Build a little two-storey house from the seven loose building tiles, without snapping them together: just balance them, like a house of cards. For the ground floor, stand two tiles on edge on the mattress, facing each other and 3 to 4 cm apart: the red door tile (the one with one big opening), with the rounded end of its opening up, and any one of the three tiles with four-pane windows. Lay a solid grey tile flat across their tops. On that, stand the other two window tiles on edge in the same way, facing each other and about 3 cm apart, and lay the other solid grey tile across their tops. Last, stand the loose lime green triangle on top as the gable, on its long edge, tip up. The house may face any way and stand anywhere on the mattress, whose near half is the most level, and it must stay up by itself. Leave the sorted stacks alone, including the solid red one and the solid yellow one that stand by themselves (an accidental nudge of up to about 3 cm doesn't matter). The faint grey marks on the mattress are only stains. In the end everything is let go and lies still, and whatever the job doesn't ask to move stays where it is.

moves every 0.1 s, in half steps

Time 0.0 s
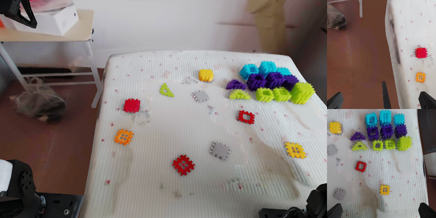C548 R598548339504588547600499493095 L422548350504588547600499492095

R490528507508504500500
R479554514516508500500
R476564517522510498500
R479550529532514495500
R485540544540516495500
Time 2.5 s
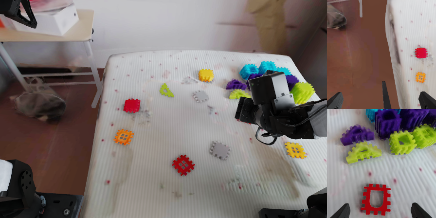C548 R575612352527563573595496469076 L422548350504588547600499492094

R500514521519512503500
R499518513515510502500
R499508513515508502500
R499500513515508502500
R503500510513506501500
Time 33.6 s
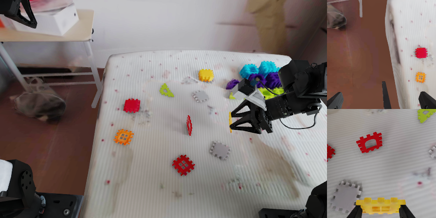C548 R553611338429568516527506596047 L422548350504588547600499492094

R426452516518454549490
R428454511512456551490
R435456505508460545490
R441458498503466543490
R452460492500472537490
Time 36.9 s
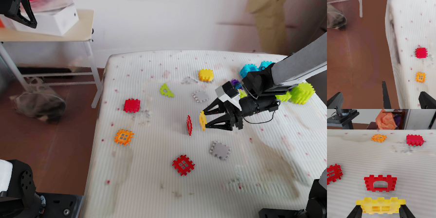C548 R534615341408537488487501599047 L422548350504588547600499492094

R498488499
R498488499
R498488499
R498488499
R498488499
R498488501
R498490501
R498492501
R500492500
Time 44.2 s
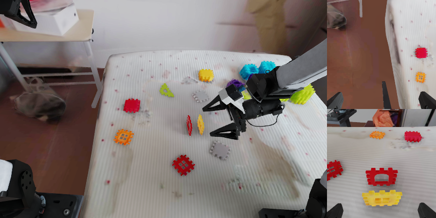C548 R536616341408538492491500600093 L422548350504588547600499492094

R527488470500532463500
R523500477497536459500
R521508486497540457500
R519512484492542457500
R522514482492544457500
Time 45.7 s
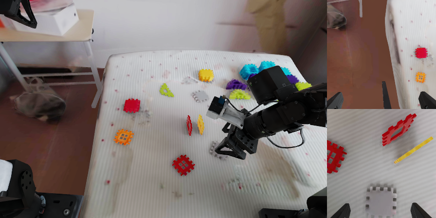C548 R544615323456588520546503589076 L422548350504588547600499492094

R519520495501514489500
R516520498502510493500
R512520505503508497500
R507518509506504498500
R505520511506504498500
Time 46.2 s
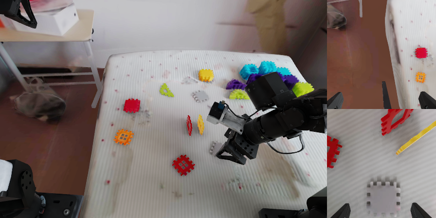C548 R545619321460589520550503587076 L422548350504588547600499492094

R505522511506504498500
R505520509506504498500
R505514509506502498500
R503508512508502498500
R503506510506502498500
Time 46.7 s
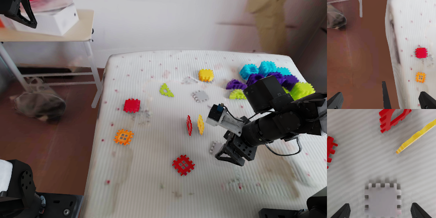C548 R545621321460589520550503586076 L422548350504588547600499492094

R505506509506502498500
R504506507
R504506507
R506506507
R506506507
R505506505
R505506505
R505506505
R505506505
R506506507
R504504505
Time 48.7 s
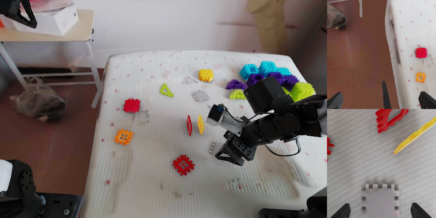C548 R546621322461589522551501586076 L422548350504588547600499492094

hold
hold
R502506499
R500508500502498499500
R499510498
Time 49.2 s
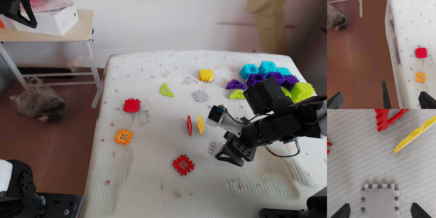C548 R546622322461589522551500586076 L422548350504588547600499492094

R498512501
R496512501504498499500
R496512501
R495508504
R497506505
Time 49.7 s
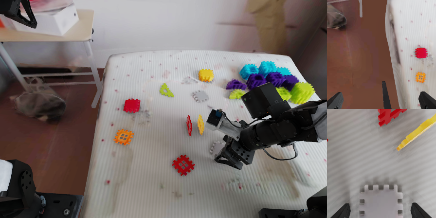C548 R546625322462589523550499586076 L422548350504588547600499492094

R497504503
R496504501
R498506499
R499506498
R501506496
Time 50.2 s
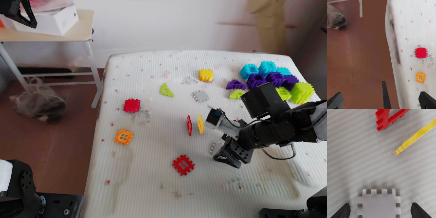C548 R545625323461589524550499587076 L422548350504588547600499492094

R503506495
R503506495
R503506495
R503506495
R503506495
R503506495
R503506495
R503506495499498498493
R503506495499498498493
R503506497499498498460
R504504499499500498460
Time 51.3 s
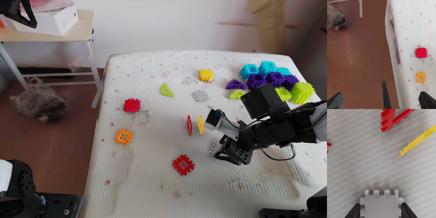C548 R544625322459588523549500587049 L422548350504588547600499492094

R506504500501500496460
R506504500501500496460
R506504500501500496460
R506504500501500496460
R515478502
R522450504
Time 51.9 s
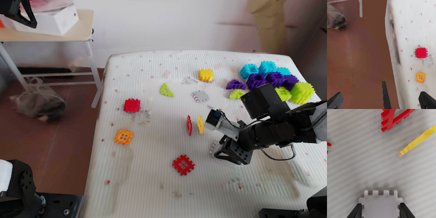C548 R544625322459588523549500587047 L422548350504588547600499492094

R547444512501496496490
R563442526502492499490
R573456525501486502490
R559446532499466502490
R541430543499448504490
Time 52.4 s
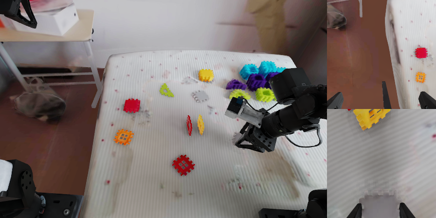C548 R560617328464591522549498587047 L422548350504588547600499492094

R489410557500436508490
R448400554501432510490
R412408533498432509490
R400418519494438510490
R405440501492448508490
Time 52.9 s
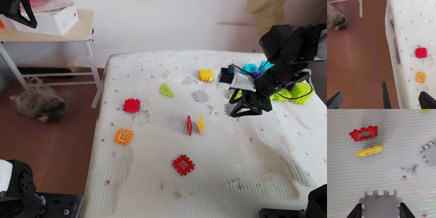C548 R551602343458590510513495599047 L422548350504588547600499492094

R412454491491458507490
R443470482491472507490
R451478480491478507490
R452482484493480506490
R459482488496484507490
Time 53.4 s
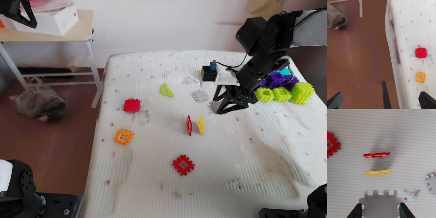C548 R541600342458591500497498600047 L422548350504588547600499492094

R460488490496486509490
R467494495498490509490
R466500497498492509490
R468496498498494509490
R474498497498496509490
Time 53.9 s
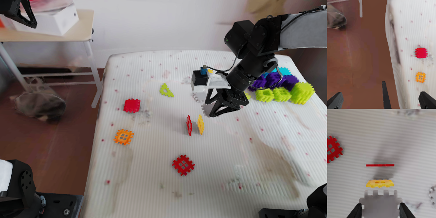C548 R536603341458591497490499599047 L422548350504588547600499492094

R482500497498498509490
R484504496498498507490
R485508492496500507490
R485510492496500507490
R488506493496500507490
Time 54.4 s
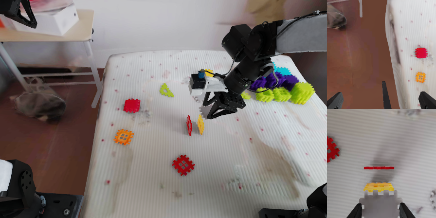C548 R535605342457590498489497599047 L422548350504588547600499492094

R488498493494500508490
R488492495496500507490
R490490492494500508490
R490490492494500508490
R490490492493500506490
R490490492493500506490
R490490492494500508490
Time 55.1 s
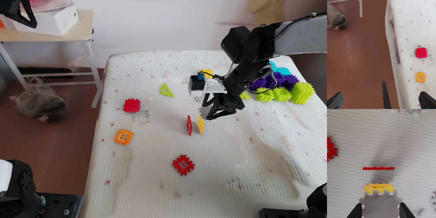C548 R535607342457590498489497599047 L422548350504588547600499492094

R490488492496500507490
R490488492496500507490
R490488492496500507490
R490488492496500507490
R489488491494500508490
R491488490495500505490
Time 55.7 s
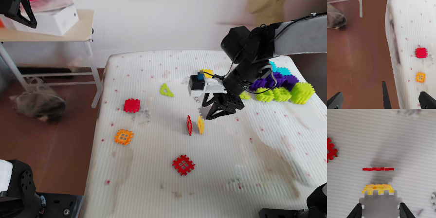C548 R534606342457590498489497599047 L422548350504588547600499492094

R492488492495500505490
R492490492495500505490
R492490492495500505490
R492490492495500505490
R492490492495500505490
R492488492495500505490
R494490493
R495490497
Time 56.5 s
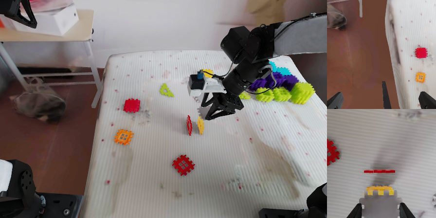C548 R533606341455589497489498599047 L422548350504588547600499492094

R498492499
R498492499
R498492499
R498492499
R489492499
R479494498499500502490
R473496499
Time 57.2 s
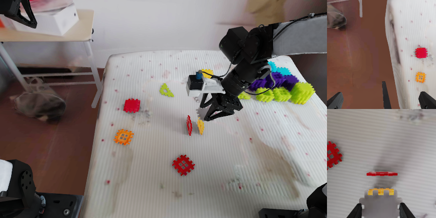C548 R532606340455589495489500599047 L422548350504588547600499492094

R471498502499500504490
R477502506
R478504510499502504490
R483502513
R485502513
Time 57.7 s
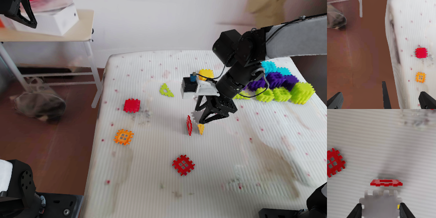C548 R529607339454589492489503599047 L422548350504588547600499492094

R485504513
R485506513
R489508511
R492508510
R494508508
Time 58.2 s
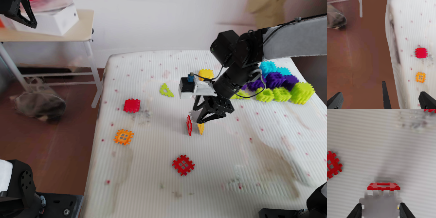C548 R527608339453588494489501599047 L422548350504588547600499492094

R495508505
R497510505
R497510503
R499510502
R499508502
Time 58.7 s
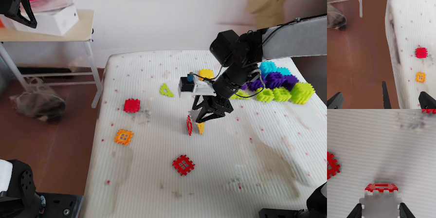C548 R527608340453588494489501599047 L422548350504588547600499492094

R498508501
R498508501
R498508501
R498508501
R498508501
R500508500
R500506500
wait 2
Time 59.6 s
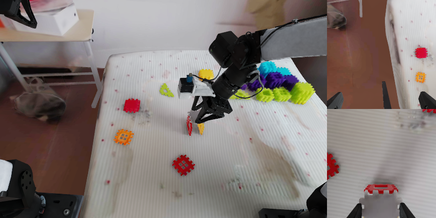C548 R527609340453588494489501599047 L422548350504588547600499492094

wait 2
R502506499
R502510499
R502514499
R501514502
R501512502
R501510502
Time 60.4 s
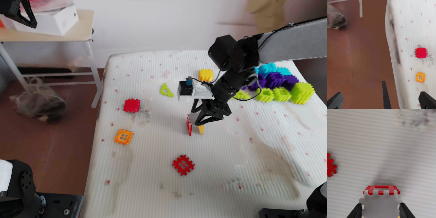C548 R527611340453588494489501599047 L422548350504588547600499492094

R501508502
R501506502
R501504502
hold
hold
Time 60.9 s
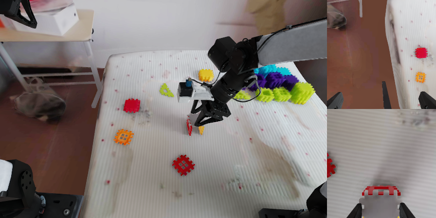C548 R527612340453588494489501599047 L422548350504588547600499492094

hold
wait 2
R501500502500498500540
R501500502500498500540
R500500500500500500540
R501498502500500500510
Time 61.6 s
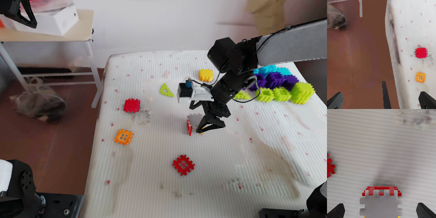C548 R527613340453588493489502599091 L422548350504588547600499492094

R501498502500500500505
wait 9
R499496502
R499496502
R499496502
hold
hold
R499498502
hold
hold
hold
hold
hold
hold
hold
R505482503
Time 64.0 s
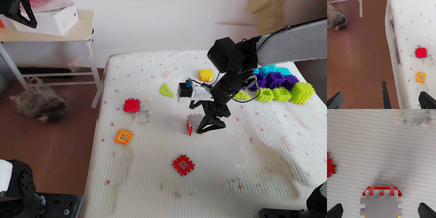C548 R527613340453588493489502599094 L422548350504588547600499492094

R511464503
R515442500501492489500
R518426497504486478500
R499434480507478467500
R486458458509474456500
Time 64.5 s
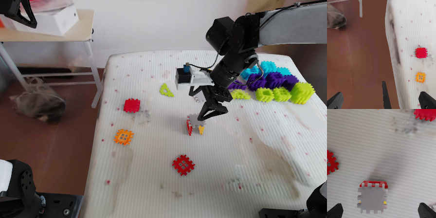C548 R526602343457590494484499599094 L422548350504588547600499492094

R473486433506472448500
R475502432507474444500
R485518440511480443500
R495528445515482442500
R511538443519484443500
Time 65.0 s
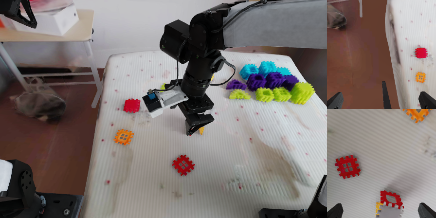C548 R514601328487599494458500591094 L422548350504588547600499492094

R521540447522482446500
R530544452527482449482
R541550451527482449482
R547552458526486453490
R543546467526488458500
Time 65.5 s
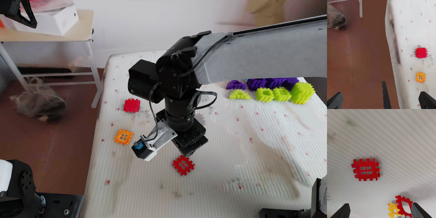C548 R514608315512599507443502582076 L422548350504588547600499492094

R538538481526490466500
R533534491525492470500
R529536494520494476500
R527536499517496481500
R525534501515498486500
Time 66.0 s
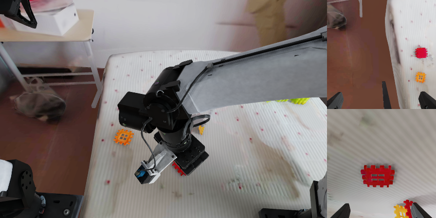C548 R516614310523596516438502579076 L422548350504588547600499492094

R522530504511500489500
R519526507510502491500
R517526508508502492500
R518526505508502492500
R520528505508500492500
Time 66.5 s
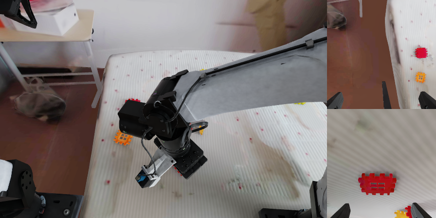C548 R516618310524595518438501578076 L422548350504588547600499492094

R520524505508500492500
R520518505508500492500
R518512505508500492500
R520510505508500492500
R522508504506500490500
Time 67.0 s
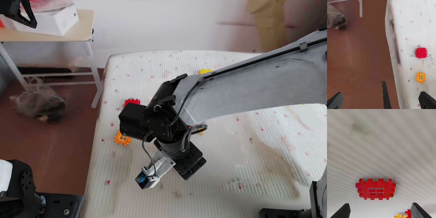C548 R516620311523595518438500578076 L422548350504588547600499492094

R523508502506500490500
R521508502506500490500
R521508502506500490500
R523508502506500490500
R521508502506500490500
R521508502506500490500
R523508502506500490500
R521508502506500490500
R523508502506500490500
R523508502506500490500
R523508502506500490500
R521508502506500490500
R521508502506500490500
R519506503506502490500
R518504503504502493500
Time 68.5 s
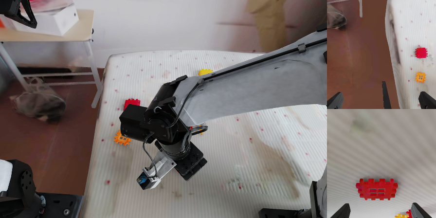C548 R517620311525595519438500578076 L422548350504588547600499492094

R517504502504502493500
R515504502504500493500
R517504502504500493500
R515504502504500493500
R515504502504500493500
R515504502504500493500
R515508500504500493500
R512510497504500493500
R507514496505500495500
R505516496505500496500
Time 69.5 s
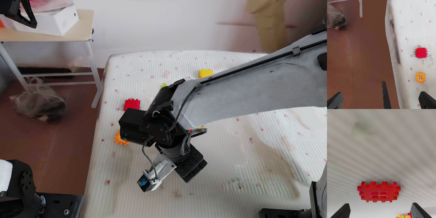C548 R517621310526594520438501578076 L422548350504588547600499492094

R504518499505500496500
R504518501
R504518501
R505516503
R507512502
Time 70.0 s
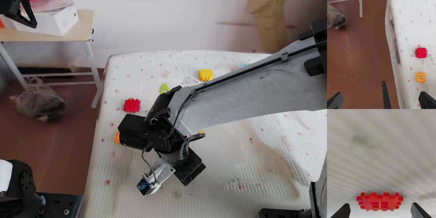C548 R517624310526594521437500578076 L422548350504588547600499492094

R505510503
R507508502
R509508502
R509506502
R509504502
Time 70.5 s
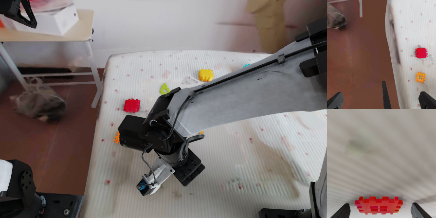C548 R517625310526594521437500578076 L422548350504588547600499492094

R509504502
R509504502
R509504502
R509504502
R509504502
R509504502
R508504500
R508504500
R508504500
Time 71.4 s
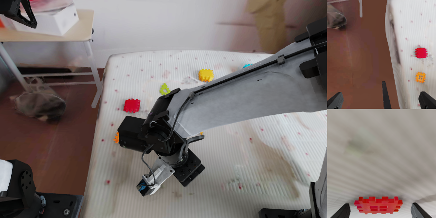C548 R517625310526594522437499578076 L422548350504588547600499492094

R508504500
R508504500
R508504500501500498493
R508504500501500498493
R505504503501500498460
R503504503500502500460
R499504502499502502460
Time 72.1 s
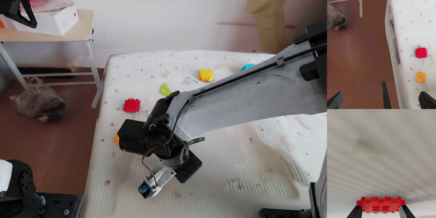C548 R518625309528593523436500577047 L422548350504588547600499492094

R498504501499502502460
R498504501499502502460
R498504501499502502460
R499480502494504508490
R501456502489506513490
R511442503480512526490
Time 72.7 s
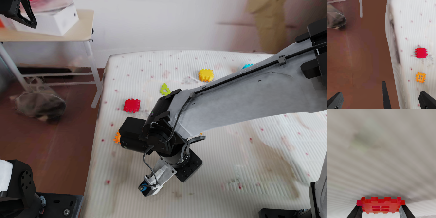C548 R518624310527594521439500579047 L422548350504588547600499492094

R519426503473514537490
R527426501471514543490
R526432497470512548490
R528442494468510550490
R524446496469508554490
